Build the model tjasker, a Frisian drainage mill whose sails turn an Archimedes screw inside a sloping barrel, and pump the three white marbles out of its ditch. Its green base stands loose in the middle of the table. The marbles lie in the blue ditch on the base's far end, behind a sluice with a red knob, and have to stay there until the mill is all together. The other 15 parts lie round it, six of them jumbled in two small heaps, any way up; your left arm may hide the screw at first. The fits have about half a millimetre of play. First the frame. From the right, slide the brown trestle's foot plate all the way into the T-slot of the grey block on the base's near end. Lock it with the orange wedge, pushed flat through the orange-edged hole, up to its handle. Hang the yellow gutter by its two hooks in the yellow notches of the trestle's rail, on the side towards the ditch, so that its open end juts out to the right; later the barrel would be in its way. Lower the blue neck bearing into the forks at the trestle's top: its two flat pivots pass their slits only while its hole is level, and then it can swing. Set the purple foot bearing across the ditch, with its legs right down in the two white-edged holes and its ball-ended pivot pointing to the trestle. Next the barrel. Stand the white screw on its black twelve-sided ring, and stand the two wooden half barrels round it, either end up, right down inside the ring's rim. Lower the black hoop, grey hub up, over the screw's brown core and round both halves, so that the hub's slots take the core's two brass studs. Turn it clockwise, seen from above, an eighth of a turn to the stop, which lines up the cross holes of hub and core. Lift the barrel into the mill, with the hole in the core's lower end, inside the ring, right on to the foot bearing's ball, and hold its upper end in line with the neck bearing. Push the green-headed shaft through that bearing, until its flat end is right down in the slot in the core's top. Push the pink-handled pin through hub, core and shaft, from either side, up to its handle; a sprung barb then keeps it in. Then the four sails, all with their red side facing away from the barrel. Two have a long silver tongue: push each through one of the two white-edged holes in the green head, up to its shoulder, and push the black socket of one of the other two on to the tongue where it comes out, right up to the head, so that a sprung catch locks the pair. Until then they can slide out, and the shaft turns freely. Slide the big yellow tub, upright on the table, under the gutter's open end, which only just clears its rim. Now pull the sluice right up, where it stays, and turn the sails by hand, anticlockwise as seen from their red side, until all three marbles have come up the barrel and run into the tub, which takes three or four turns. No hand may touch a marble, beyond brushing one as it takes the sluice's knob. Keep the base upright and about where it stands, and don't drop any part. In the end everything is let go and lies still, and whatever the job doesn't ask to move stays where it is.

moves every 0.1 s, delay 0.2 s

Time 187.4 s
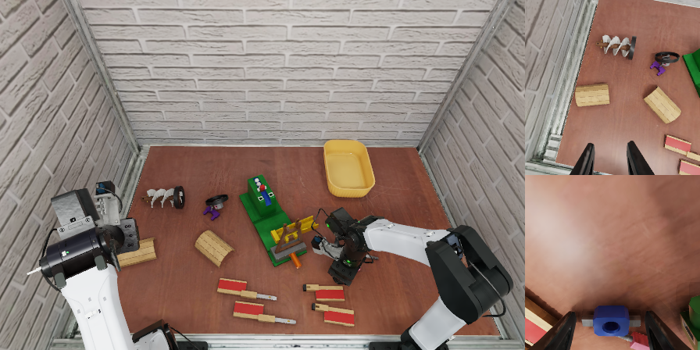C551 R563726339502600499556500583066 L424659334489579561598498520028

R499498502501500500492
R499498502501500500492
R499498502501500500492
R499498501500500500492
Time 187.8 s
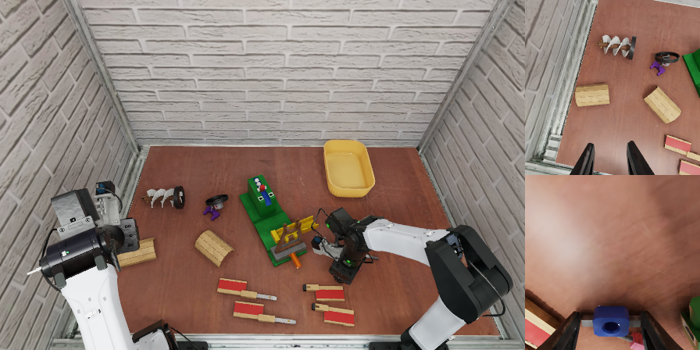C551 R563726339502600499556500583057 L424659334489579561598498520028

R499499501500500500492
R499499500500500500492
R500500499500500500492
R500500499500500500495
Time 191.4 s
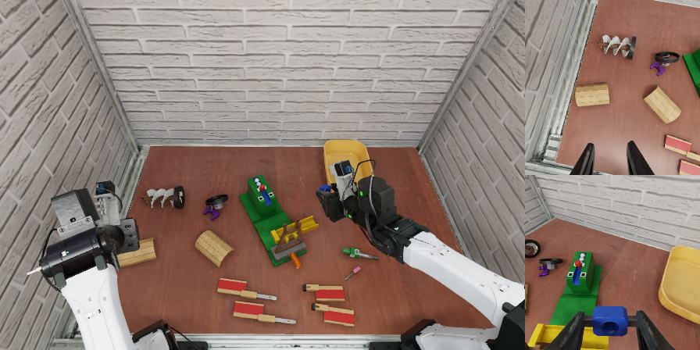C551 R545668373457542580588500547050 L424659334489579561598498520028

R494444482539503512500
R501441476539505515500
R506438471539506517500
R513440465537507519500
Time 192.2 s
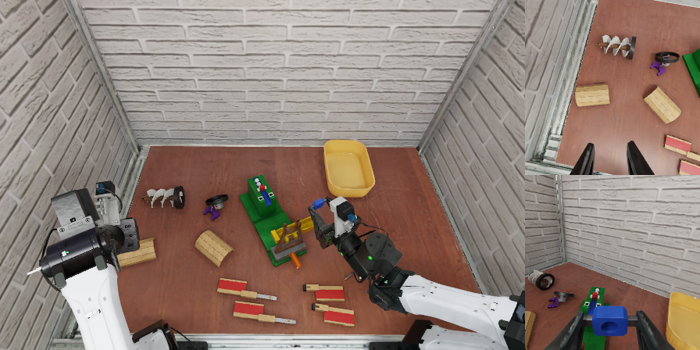C551 R539661356453494588588489546050 L424659334489579561598498520028

R488495497502504510500
R484507503496503506500
R484505508495504506500
R479505511493503506500
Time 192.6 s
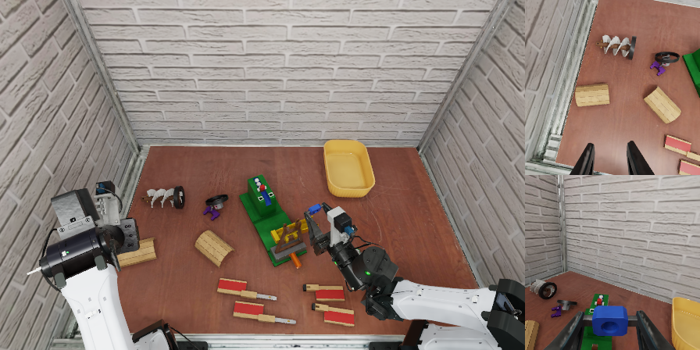C551 R535663353455490589589490544050 L424659334489579561598498520028

R485500508496502506500
R487506506495502504500
R489507505496502504500
R486509505496502503500
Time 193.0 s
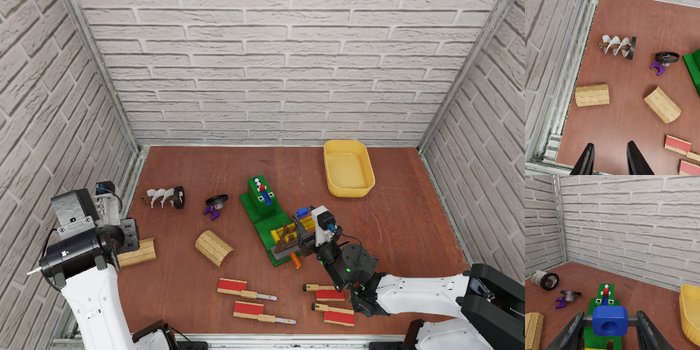C551 R529669355457498590590493543050 L424659334489579561598498520028

R487507505497502503500
R492500504499502505500
R494496504500502506500
R496494504501502506500
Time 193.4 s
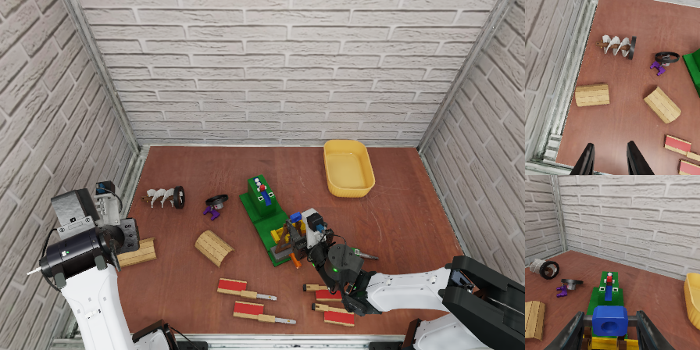C551 R525676356457507590590493543050 L424659334489579561598498520028

R496494503502501506500
R496494503502501506500
R496493502503501507500
R497490502503501507500
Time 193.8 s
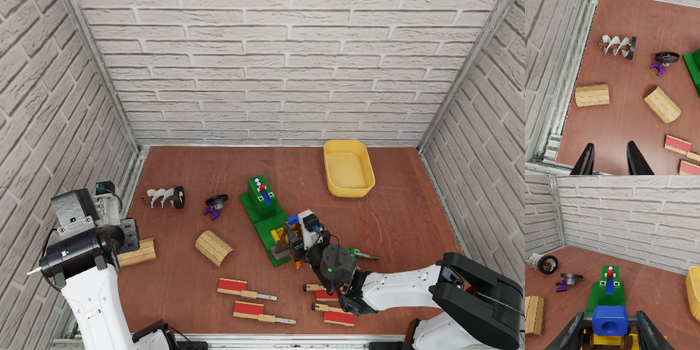C551 R524680356458510590590493542050 L424659334489579561598498520028

R497492502503501506500
R498491502503501507500
R498491502503501507500
R498490502503501506500
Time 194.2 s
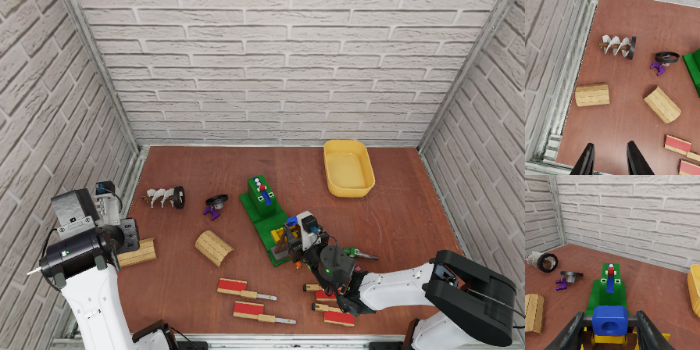C551 R523681356458510590590493542050 L424659334489579561598498520028

R499490501503501505500
R499490501503501505500
R498490501503501505500
R498490501503500505500
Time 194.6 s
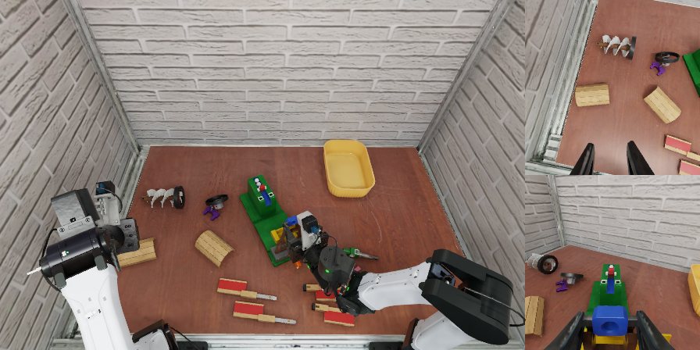C551 R523681356459509591591494542050 L424659334489579561598498520028

R499490501503500505500
R499491501503500504500
R499491501502500504500
R499493501502500503500
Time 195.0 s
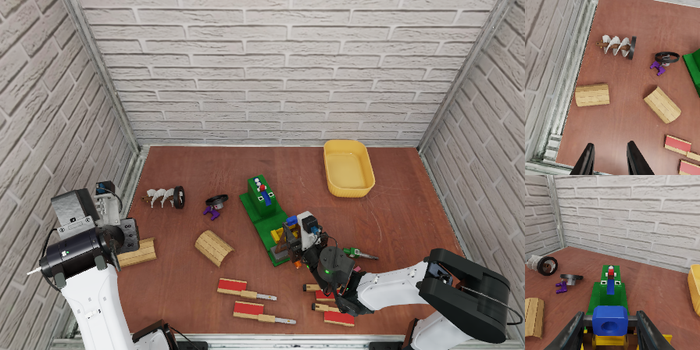C551 R523681357459508591591495541050 L424659334489579561598498520028

R499495501
R500497500
hold
hold
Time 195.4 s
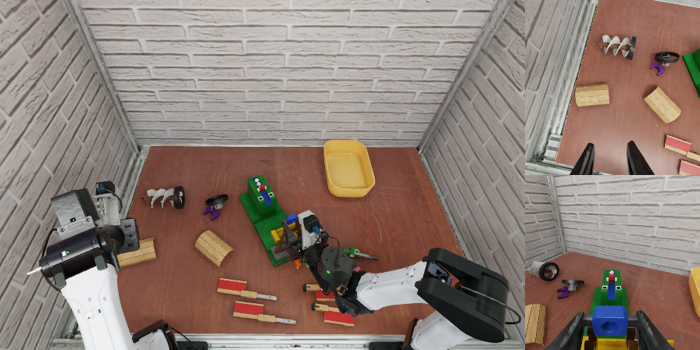C551 R523679357459505591591497541050 L424659334489579561598498520028

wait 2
R500503499
R501505499
R502506498
R502508497499499499500
R503509496
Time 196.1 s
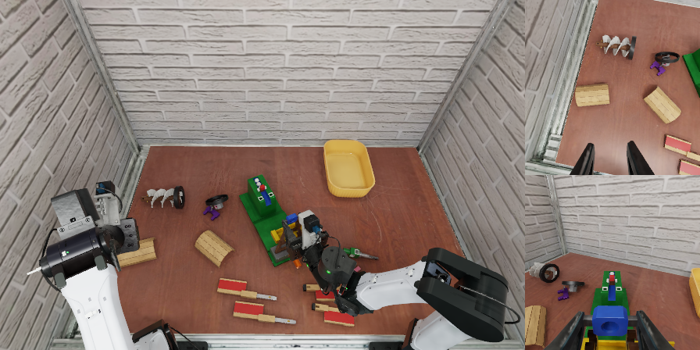C551 R523679357459504591591498541050 L424659334489579561598498520028

R504512496
R504512496
R503511497
R502508497
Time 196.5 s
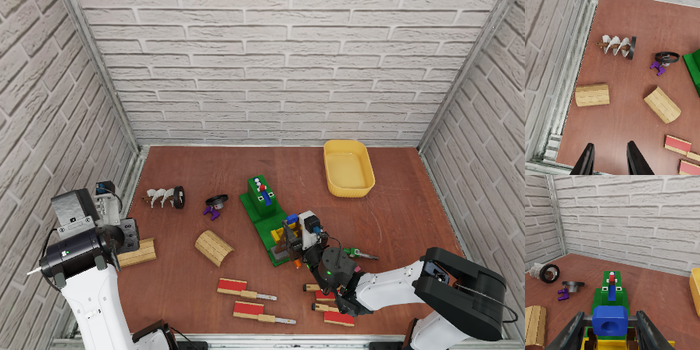C551 R523680357459504591591498541050 L424659334489579561598498520028

R502507497
R502508497
R502508497
R502507497
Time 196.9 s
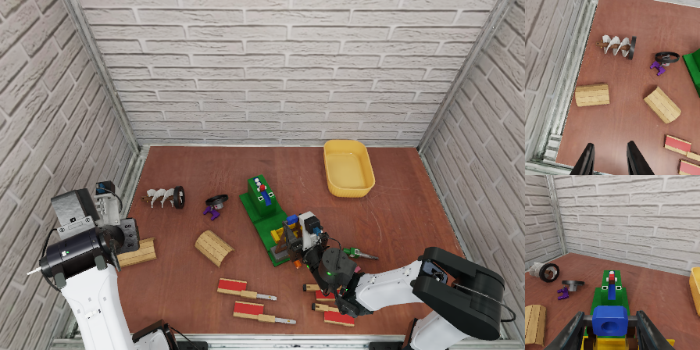C551 R523680356459504591591498541050 L424659334489579561598498520028

R501504498
R500503499
hold
hold
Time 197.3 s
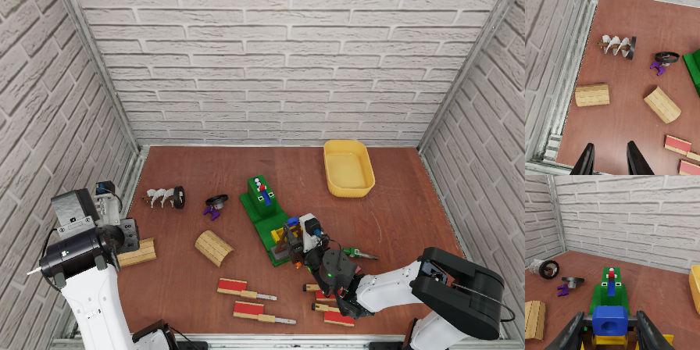C551 R524682356459505591591497542050 L424659334489579561598498520028

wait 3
R501501501500499501500
R502503501
R502504501
R501503502
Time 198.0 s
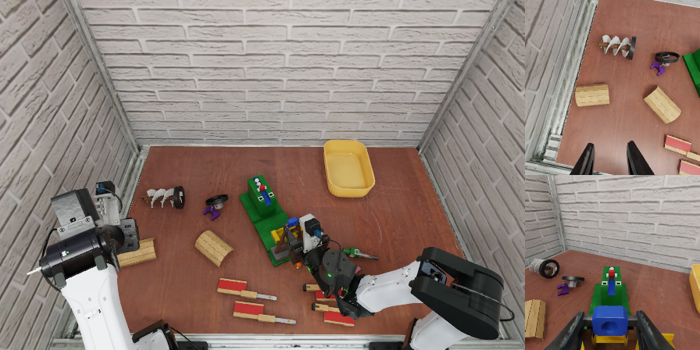C551 R524682356458506591591497542050 L424659334489579561598498520028

R500503502
R501505502500499500500
R501507501
R501507501500499499500
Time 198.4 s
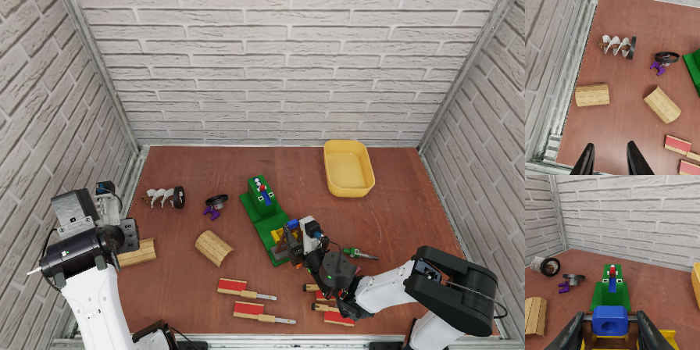C551 R524684355458506590590498542050 L424659334489579561598498520028

R501506502
R501508502499500498500
R501511502498500497500
R502514501497500495500
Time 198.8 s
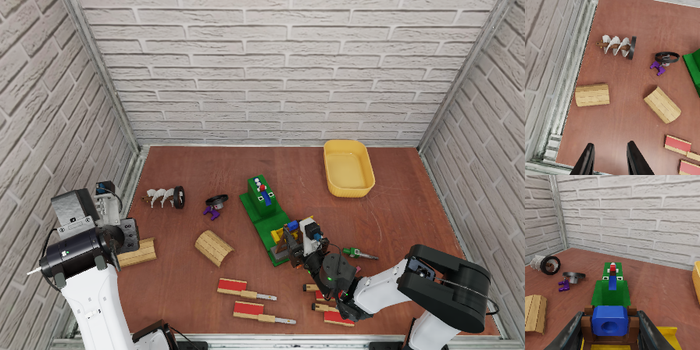C551 R524686355457505590590498543050 L424659334489579561598498520028

R502516501496499494500
R502520501496499493500
R502523501495499492500
R503525500494500491500
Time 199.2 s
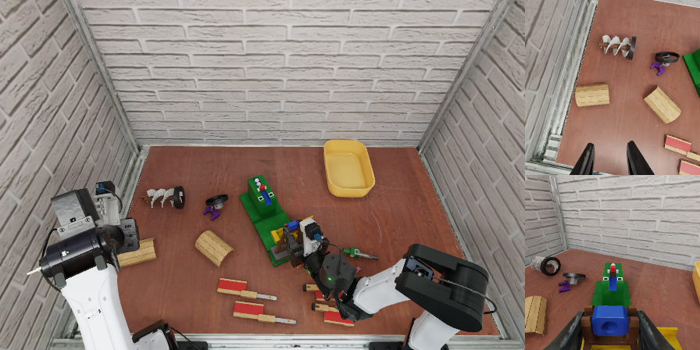C551 R524686355457505590590498543050 L424659334489579561598498520028

R503526500494499490500
R503529500493500489500
R504532500492500488500
R504535499492500487500
R504535499492500487500
R505538499491500486500
R506541499490500484500
R506544499490500483500
R506545498489500483500
R507547498489500482500
R507550497488500481500
R508552497488500481500
R508553497488500480500
R509555497487500479500
R509558496486500478500
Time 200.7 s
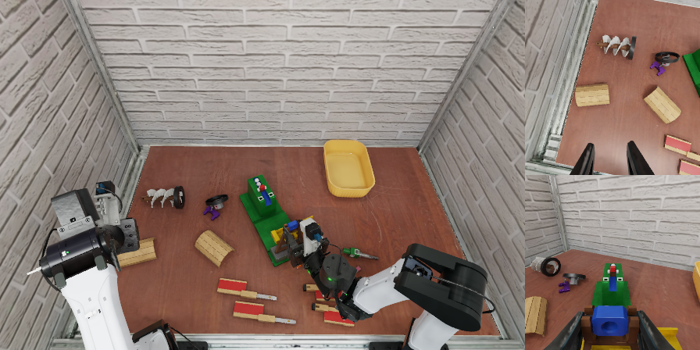C551 R524686355457504590590499543050 L424659334489579561598498520028

R510561496485500477500
R510562496485500477500
R511565495485500476500
R512568495484500475500
R500500500500500500500
hold
R500503500
